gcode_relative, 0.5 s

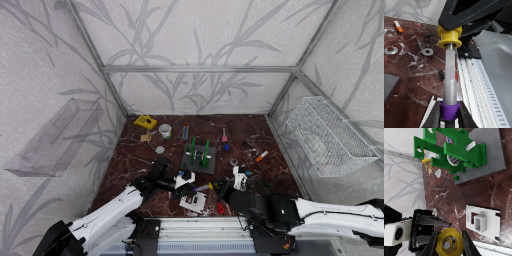R 134 -42 211, 64 55 -54, -18 -58 -79, 29. L 127 49 156, -12 -92 -38, -98 5 20, 22. Camera -51 61 800, 64 -1 -77, -1 -100 0

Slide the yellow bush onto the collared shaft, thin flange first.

T1 G91 G1 X-1.8 Y19.4 Z-13.8 A0.1 B0.0 C0.1 S18.7
T2 G91 G1 X-0.3 Y0.3 Z-0.7 A0.2 B0.2 C0.1 S10.9
